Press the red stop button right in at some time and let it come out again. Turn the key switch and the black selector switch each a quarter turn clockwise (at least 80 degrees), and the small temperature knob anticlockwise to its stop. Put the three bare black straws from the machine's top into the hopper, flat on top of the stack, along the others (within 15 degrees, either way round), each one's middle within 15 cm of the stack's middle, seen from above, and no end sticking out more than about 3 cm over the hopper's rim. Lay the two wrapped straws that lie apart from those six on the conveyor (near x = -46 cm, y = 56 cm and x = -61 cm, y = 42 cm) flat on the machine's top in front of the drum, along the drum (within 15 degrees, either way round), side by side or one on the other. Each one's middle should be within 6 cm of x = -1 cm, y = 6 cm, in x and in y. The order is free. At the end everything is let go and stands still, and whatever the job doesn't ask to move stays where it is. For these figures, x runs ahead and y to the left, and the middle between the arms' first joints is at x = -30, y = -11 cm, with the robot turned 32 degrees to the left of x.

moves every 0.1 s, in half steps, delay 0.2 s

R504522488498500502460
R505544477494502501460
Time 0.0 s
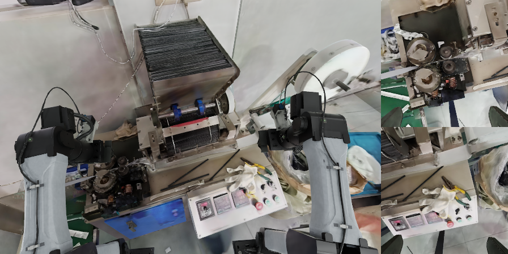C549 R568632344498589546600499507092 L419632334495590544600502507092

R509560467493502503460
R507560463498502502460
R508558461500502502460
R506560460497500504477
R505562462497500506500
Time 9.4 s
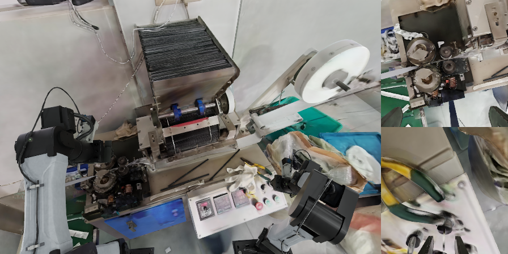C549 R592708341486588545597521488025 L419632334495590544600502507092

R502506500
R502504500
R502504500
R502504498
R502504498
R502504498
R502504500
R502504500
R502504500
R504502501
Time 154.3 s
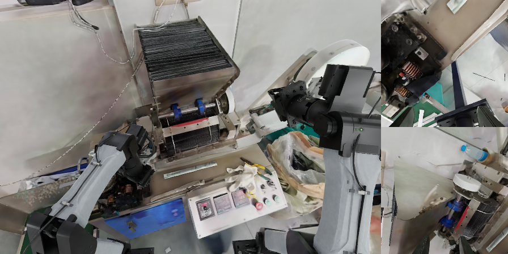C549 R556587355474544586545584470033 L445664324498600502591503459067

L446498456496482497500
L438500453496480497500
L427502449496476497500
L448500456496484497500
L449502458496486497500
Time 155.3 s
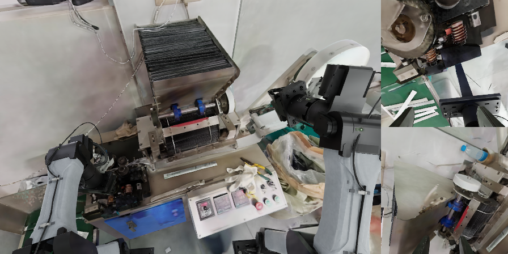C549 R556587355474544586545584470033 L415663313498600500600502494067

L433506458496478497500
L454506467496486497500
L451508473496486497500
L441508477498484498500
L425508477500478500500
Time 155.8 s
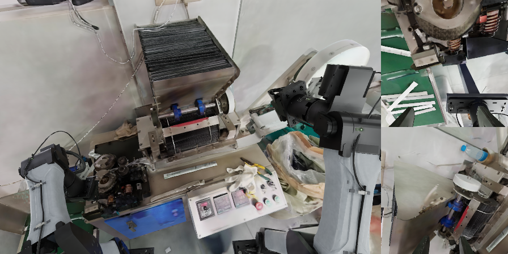C549 R556587355474544586545584470033 L403664307500600498600500509067

L443506486500484500500
L445506486500484500500
L436510485502480502500
L422514483502476502500
L445510486500482500500
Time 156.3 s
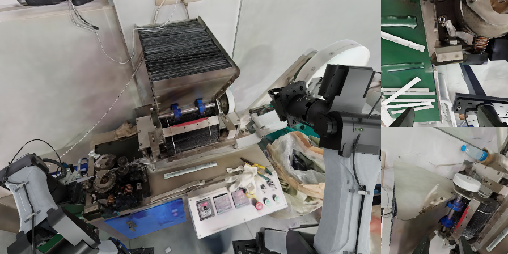C549 R556587355474544586545584470033 L389666303501600498597500525067

L445514488500482500500
L437516489500478500500
L423522485500474500500
L445518488500480500500
L445520490500478500500
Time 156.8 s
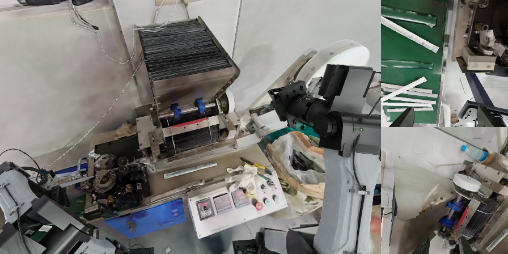C549 R556587355474544586545584470033 L374671300501600498592500540067

L439520491500474502500
L425528489500468502500
L447524490498474500500
L447524490498474500500
L439526491500472500500
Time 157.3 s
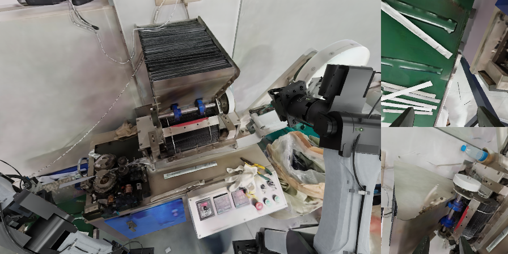C549 R556587355474544586545584470033 L361677298502600498584500554067

L427534489500466502500
L449530491498472500500
L456536494498470500500
L452544495498468500500
L443556492498462500500
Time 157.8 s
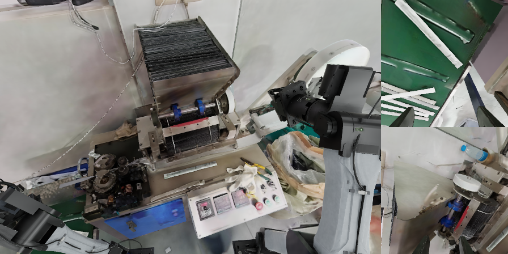C549 R556587355474544586545584470033 L350684298502600498575500566067

L455570491498460498500
L464574497498458500500
L474576500498458500500
L488582500496458497500
L500590498497460493500
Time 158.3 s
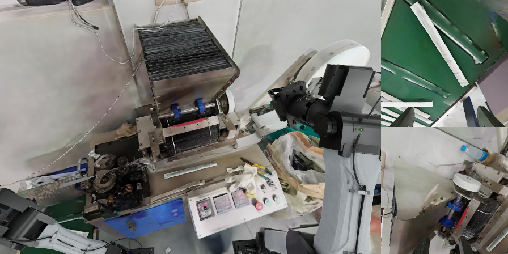C549 R556587355474544586545584470033 L338697298499600499559501581067

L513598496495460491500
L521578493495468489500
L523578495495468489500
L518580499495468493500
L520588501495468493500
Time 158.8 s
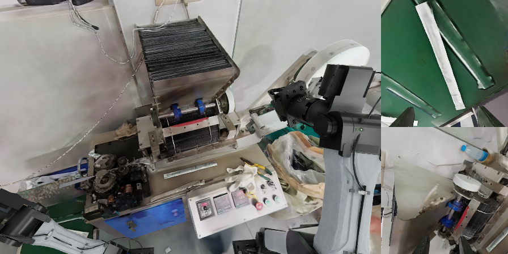C549 R556587355474544586545584470033 L335712299499600499542501591068

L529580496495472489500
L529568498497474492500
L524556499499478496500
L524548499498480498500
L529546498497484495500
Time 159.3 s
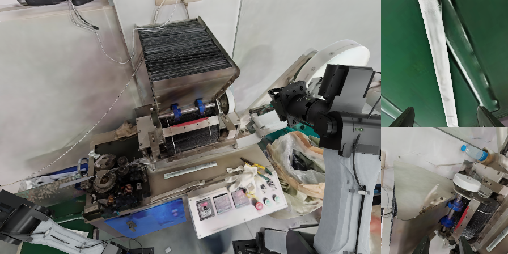C549 R556587355474544586545584470033 L334725300497600500527501596068

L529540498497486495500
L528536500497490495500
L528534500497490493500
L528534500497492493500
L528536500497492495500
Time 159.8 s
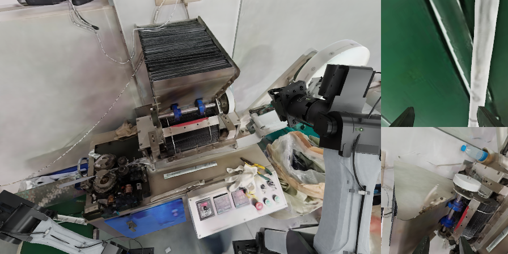C549 R556587355474544586545584470033 L334730300495600500519501598068

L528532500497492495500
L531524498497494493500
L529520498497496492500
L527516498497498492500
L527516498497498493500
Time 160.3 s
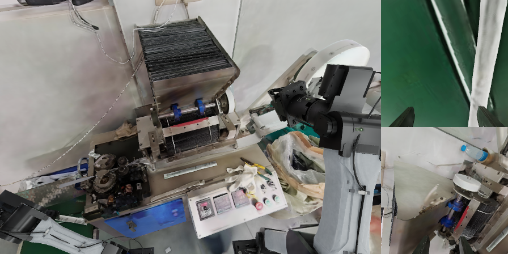C549 R556587355474544586545584470033 L334733301494600501516500599068

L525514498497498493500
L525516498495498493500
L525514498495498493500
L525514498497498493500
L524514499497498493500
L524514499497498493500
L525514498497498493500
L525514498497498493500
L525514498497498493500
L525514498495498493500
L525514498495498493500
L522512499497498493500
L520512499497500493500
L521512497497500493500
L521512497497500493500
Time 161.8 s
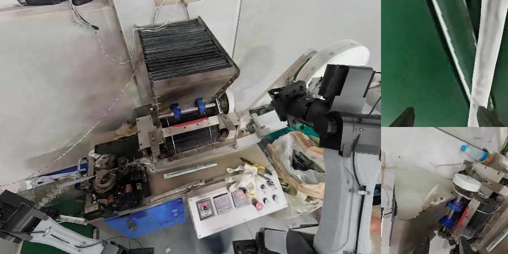C549 R556587355474544586545584470033 L335734301495600501516500599068

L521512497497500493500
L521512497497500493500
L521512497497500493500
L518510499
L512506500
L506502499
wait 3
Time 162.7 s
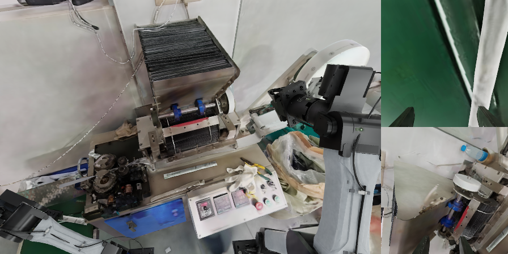C549 R556587355474544586545584470033 L337735301497600500516501599068

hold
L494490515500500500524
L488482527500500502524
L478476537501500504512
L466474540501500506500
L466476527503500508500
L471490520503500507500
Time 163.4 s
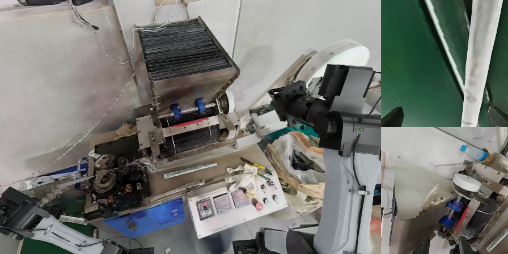C549 R556587355474544586545584470033 L338733305499600499517501599091

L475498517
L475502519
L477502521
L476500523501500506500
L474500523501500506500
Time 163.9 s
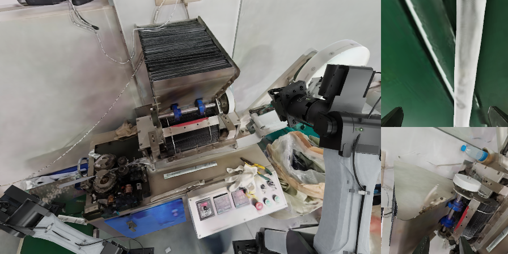C549 R556587355474544586545584470033 L337735307499600499517501599091

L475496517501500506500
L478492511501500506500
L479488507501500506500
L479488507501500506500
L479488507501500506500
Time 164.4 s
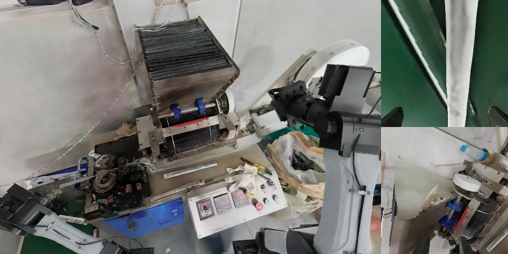C549 R556587355474544586545584470033 L336736309499600499517501599091

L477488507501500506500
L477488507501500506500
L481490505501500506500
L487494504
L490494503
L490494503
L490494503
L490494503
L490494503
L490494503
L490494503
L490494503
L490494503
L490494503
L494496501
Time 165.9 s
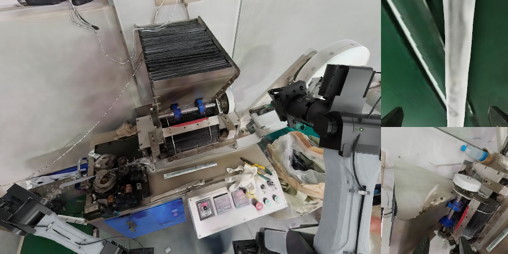C549 R556587355474544586545584470033 L335735309498600499517501599091

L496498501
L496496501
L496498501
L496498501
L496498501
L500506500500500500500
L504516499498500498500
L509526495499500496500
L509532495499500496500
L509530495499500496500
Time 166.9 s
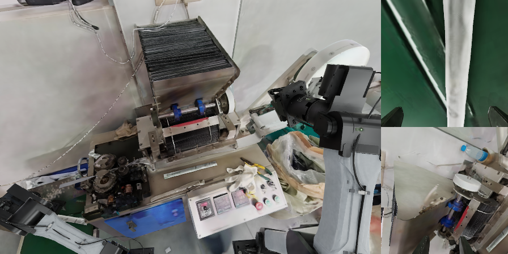C549 R556587355474544586545584470033 L335737309499600499517502599091

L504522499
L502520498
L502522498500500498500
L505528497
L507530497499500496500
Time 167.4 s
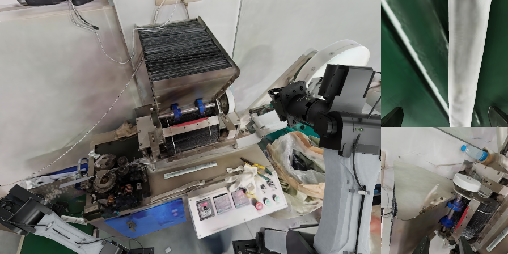C549 R556587355474544586545584470033 L337740308502600498517502599091

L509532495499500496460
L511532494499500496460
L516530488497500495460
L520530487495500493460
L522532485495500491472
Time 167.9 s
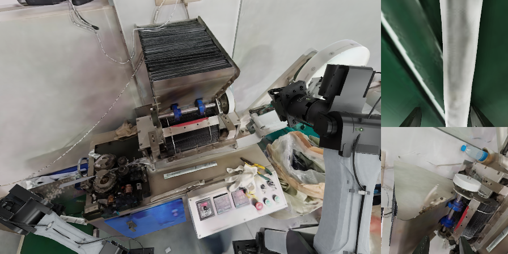C549 R556587355474544586545584470033 L335740310500600499517501599047

L524532485495500491491
L524530485495500491491
L524530485495500491491
L522530485495500491490
L524530485495500491490
L522530485495500491490
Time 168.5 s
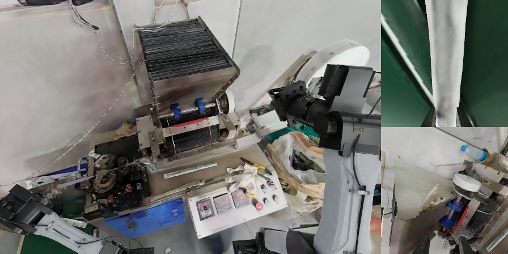C549 R556587355474544586545584470033 L335740310499600499517501599023

L522530485495500491490
L500500500500500500490
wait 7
L501460496498504498490
L499420492499508496490
L494378487500518498490
L484342486505528507490
L464362497510524516490
L463354491511532520490
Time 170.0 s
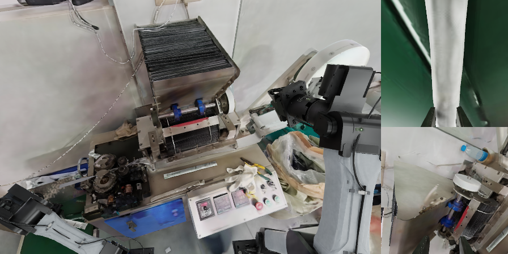C549 R556587355474544586545584470033 L340731307510599494523503597023

L481352477510540514490
L495336467509548509490
L488322468512552514490
L484318471514554518490
L490320472514556516490
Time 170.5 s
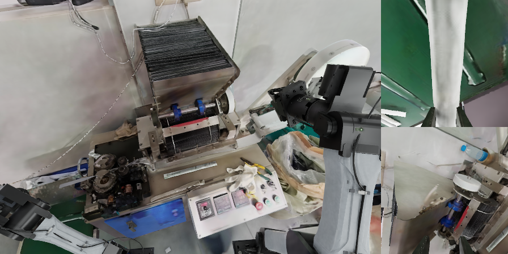C549 R556587355474544586545584470033 L339706302508600495544501590023

L504330474512558514490
L514336476512560516490
L538354485512560516490
L558370492514562516490
L573400500512556514490
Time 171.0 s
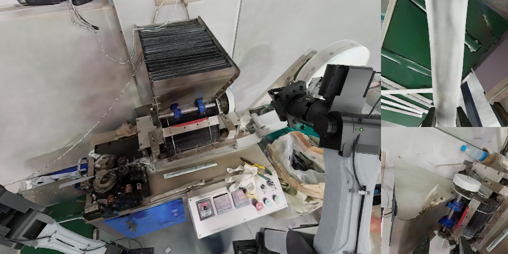C549 R556587355474544586545584470033 L343677296505600497570499571023

L586432506511550508490
L597458514508546503490
L573474515506534501490
L575480515508530501490
L583484516508530501490
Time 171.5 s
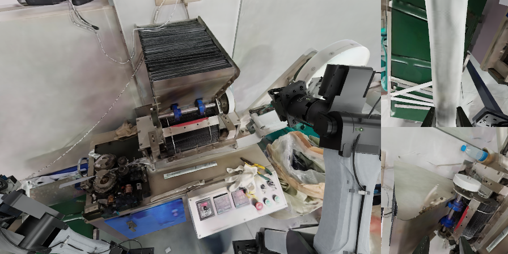C549 R556587355474544586545584470033 L356665296500600499588501548023

L594484520508532503490
L572480519509526505490
L572482517509526505490
L580490518510528503490
L592492519510532501490
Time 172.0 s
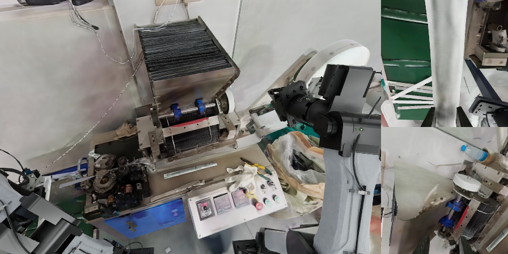C549 R556587355474544586545584470033 L371663298500600498594501533023

L572488517510524503490
L572490517510524503490
L582496518508526501490
L594496522508528501490
L573494515508522501490
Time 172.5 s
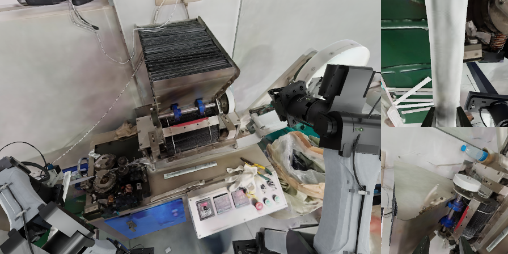C549 R556587355474544586545584470033 L386663302499600499599501516023

L573496513508520501490
L581500512506520499490
L593502515506524499490
L572500508506516499490
L574502507504514499490
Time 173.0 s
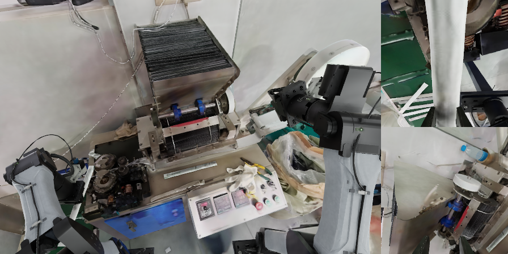C549 R556587355474544586545584470033 L401662307497600501600503496023

L579504510502516498490
L591504511502522498490
L568504504502514498490
L568504504502512498490
L574506505502514498490
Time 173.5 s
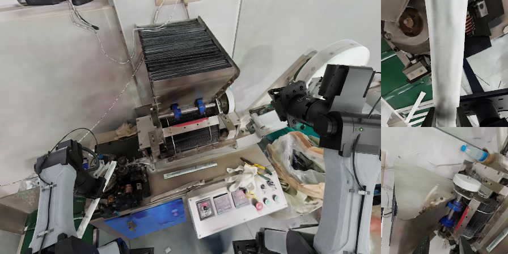C549 R556587355474544586545584470033 L416663312497600503598503479023

L586508508502520500490
L564506501502512500490
L562508505502512500490
L565510511502514500490
L576514517502520500490
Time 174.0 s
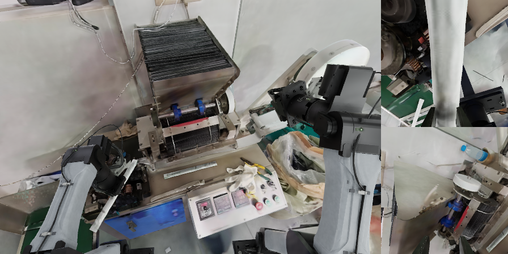C549 R556587355474544586545584470033 L429664314498600502594503465023

L557514512500512500490
L557516514502512500490
L564516519502516500490
L575518523502520500490
L556512520502514500490
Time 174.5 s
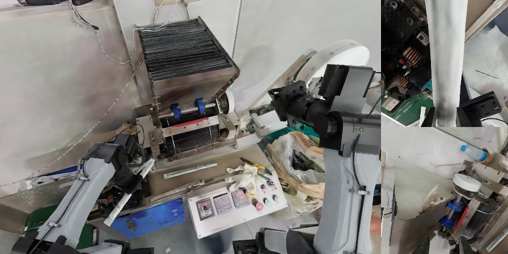C549 R556587355474544586545584470033 L445667318497600503586504450023

L555508524504514499490
L562508531506518499490
L576514535506524499490
L557510526504518499490
L555510526504518499490
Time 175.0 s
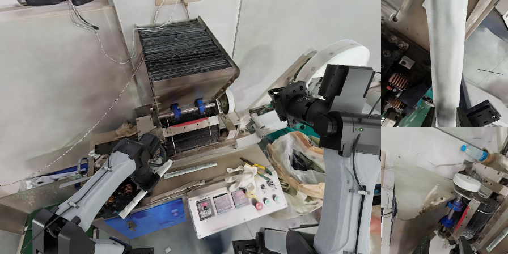C549 R556587355474544586545584470033 L459672323496600502577505437023

L562512533507520497490
L575520537507524497490
L555514526504520499490
L555516528504522499490
L560516535505526497490
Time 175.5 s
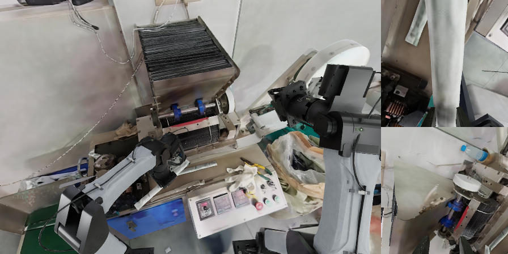C549 R556587355474544586545584470033 L471677328495600502568505427022

L571524539504530499490
L555520528502526498490
L548526531502526498490
L547534539505528497490
L552546546504534499490
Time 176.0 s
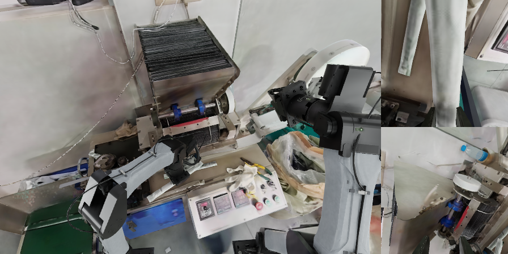C549 R556587355474544586545584470033 L482683334495600503557505418022

L538534530502528500490
L532538533502530498490
L529538539503528496490
L527544538502528498490
L518540531500526498490
